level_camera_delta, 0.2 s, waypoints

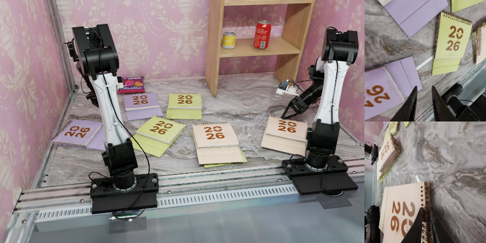R 424 632 994, -72 67 -17, 32 54 78, 15. L -258 549 905, 38 93 -5, 85 -37 -37, 28. Camera 657, 0 55 83, 100 0 0

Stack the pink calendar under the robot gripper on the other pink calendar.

R497496501499503502485 L500500500499500499501
